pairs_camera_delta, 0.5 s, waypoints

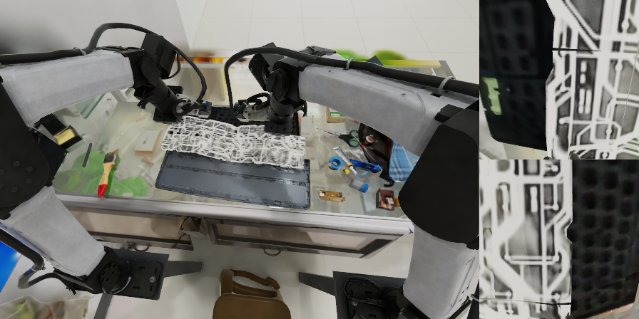R 103 -94 567, 6 18 98, 15 -97 17, 9. L -179 -133 608, 10 18 98, -11 98 -16, 9. Camera 550, -5 -46 -89

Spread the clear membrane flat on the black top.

R: position x=+2 y=-50 z=+44 rotation rx=+5.5 ry=+2.8 rz=-1.7 grip=-9 | L: position x=-4 y=-43 z=+39 rotation rx=+5.2 ry=-0.3 rz=+0.2 grip=-9
